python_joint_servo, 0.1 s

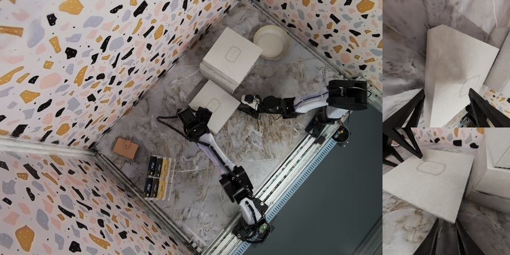R joints 33 104 30 41 6 7, 354 -101 25, 77 35 -53, 39 -92 -4, 31. L joints -18 134 108 -46 28 -36, 464 63 45, 11 -54 -84, 18 -82 55, 79. Camera 367 282 1164, 10 -13 -99, -79 -62 0
right.servo_j([0.569, 1.809, 0.517, 0.711, 0.109, 0.127])
right.gripper.move(0.031)
left.servo_j([-0.318, 2.345, 1.893, -0.807, 0.492, -0.626])
left.gripper.move(0.079)

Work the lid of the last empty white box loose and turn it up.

right.servo_j([0.544, 1.800, 0.485, 0.727, 0.076, 0.116])
right.gripper.move(0.030)
left.servo_j([-0.334, 2.356, 1.926, -0.817, 0.505, -0.646])
left.gripper.move(0.080)
